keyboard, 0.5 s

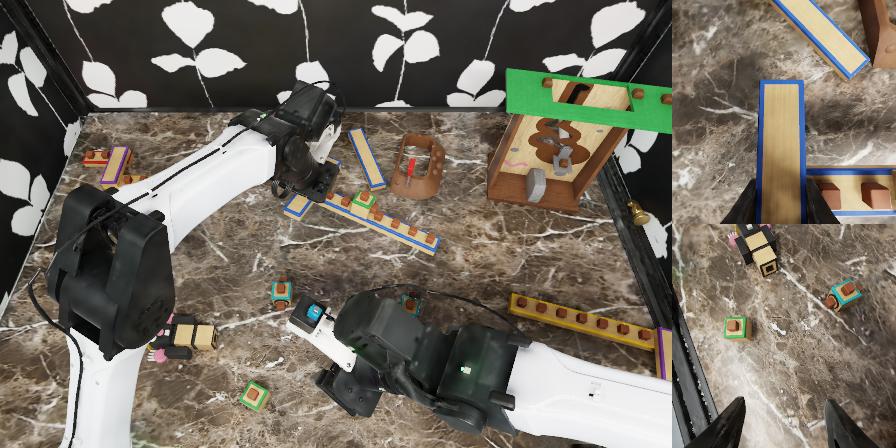R -12 592 152, -57 78 25, 49 9 87, 57. L -43 622 471, 16 90 40, 89 4 -46, 31. Camera 712, -1 85 53, 100 1 0

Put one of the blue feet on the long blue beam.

L> d20 r8 s20 k3 e20 j2 x31
